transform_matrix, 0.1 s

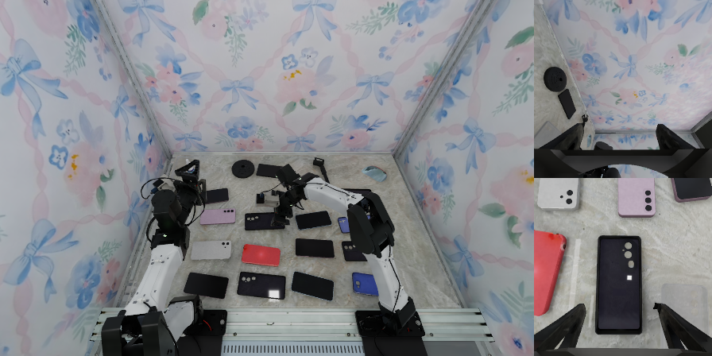R 370 57 54, -1 51 -86, 100 5 2, 91. L 374 295 301, 98 -21 0, 0 0 100, 91. Camera -117 75 885, 63 0 -78, 0 -100 0
right matrix: -0.054 0.999 -0.010 0.370 0.860 0.051 0.507 0.057 0.507 0.019 -0.862 0.054; gripper: 0.091
left matrix: 0.210 -0.002 0.978 0.374 0.978 0.001 -0.210 0.295 0.000 1.000 0.002 0.301; gripper: 0.091

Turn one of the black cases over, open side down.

right matrix: -0.039 0.999 -0.028 0.367 0.864 0.048 0.501 0.063 0.501 -0.004 -0.865 0.037; gripper: 0.092
left matrix: 0.211 -0.001 0.978 0.374 0.978 0.000 -0.211 0.295 0.000 1.000 0.001 0.301; gripper: 0.092
